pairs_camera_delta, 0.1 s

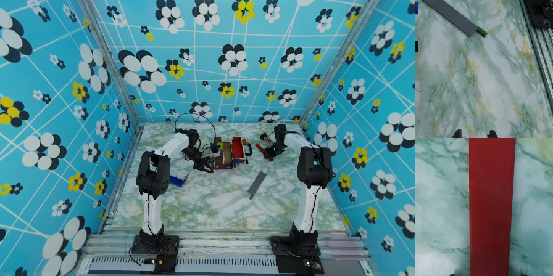R 375 105 1041, -11 45 89, 86 -40 31, 46. L 22 156 842, 71 66 24, -14 47 -87, 21. Camera 883, -1 -64 -77

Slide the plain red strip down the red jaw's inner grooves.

R: position x=+2 y=+0 z=+0 rotation rx=-0.4 ry=+0.1 rz=+0.4 grip=-5 | L: position x=+0 y=+0 z=+0 rotation rx=+0.1 ry=+0.0 rz=-0.1 grip=+1
